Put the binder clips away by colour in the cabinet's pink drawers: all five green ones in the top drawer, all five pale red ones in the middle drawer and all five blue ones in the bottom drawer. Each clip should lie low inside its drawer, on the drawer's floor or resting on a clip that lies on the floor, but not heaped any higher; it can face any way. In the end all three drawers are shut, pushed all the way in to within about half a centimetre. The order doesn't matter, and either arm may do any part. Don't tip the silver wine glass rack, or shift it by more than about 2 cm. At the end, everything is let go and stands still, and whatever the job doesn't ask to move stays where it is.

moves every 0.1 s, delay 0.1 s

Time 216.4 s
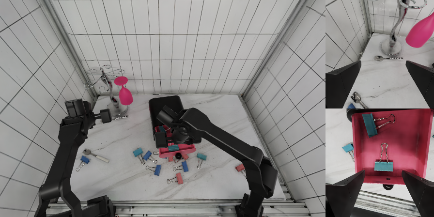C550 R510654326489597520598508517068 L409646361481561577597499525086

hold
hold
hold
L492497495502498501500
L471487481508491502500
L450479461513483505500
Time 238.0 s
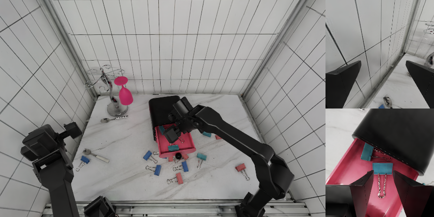C550 R513657347469587538577499564041 L380633331441530575578500562086

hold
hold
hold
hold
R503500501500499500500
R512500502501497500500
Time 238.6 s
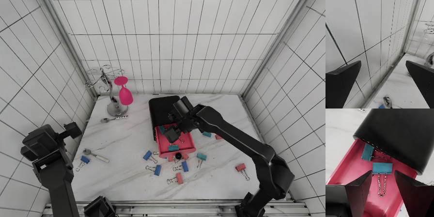C550 R513656346469587538577499564042 L380633331441530575578500562086

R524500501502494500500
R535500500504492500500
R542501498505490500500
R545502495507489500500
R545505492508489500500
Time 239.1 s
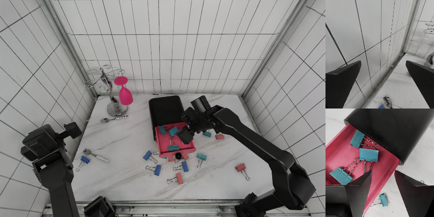C550 R528656347464585538568496573042 L380633331441530575578500562086

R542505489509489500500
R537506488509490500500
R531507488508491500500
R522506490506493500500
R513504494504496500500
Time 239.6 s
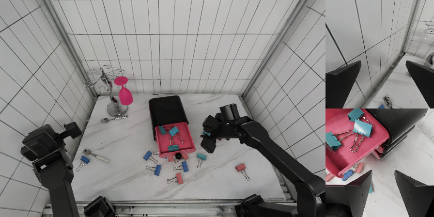C550 R547658342456579543554486583042 L380633331441530575578500562086

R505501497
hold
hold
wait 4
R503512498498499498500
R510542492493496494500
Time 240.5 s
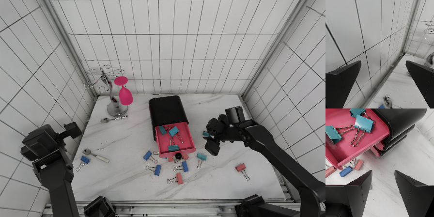C550 R549659340455578543552484584042 L380633331441530575578500562086

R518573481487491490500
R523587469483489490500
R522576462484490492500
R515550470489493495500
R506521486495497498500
